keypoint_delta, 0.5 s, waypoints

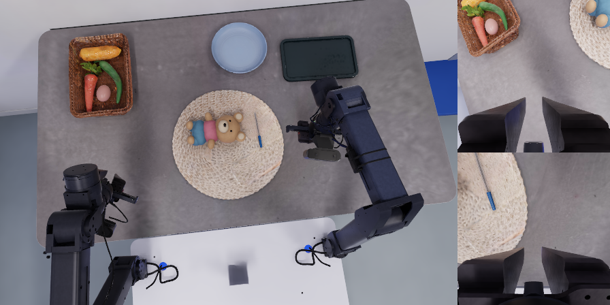R 231 857 209, -15 98 -13, 99 14 -4, 21. L -300 786 98, -11 86 49, 89 30 -34, 18. Camera 1012, 1 98 20, 100 -1 0

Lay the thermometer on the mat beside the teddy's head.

R504487497491499509499502509 L500500500504502499496499502
